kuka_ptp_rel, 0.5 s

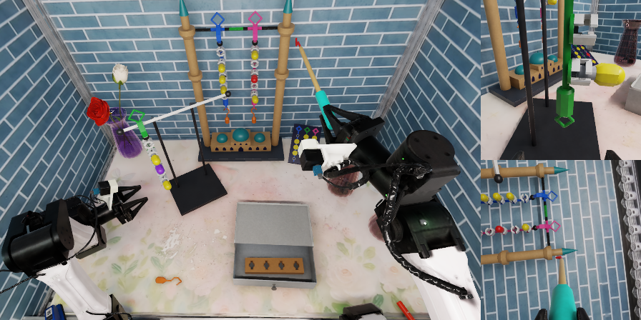R joints 9 57 75 -10 -19 -86, 308 -199 516, 87 47 12, -9 -9 99, 20. L joints 28 112 34 77 82 -1, 367 313 148, 59 -81 0, -81 -59 2, 55. Camera -89 -39 847, 65 3 -76, 1 -100 -3

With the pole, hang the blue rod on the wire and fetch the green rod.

R: PTP_REL {A1 -7.85, A2 -1.76, A3 1.53, A4 -6.04, A5 1.20, A6 13.91}
R: GRIP(0.0)
L: GRIP(55.3)
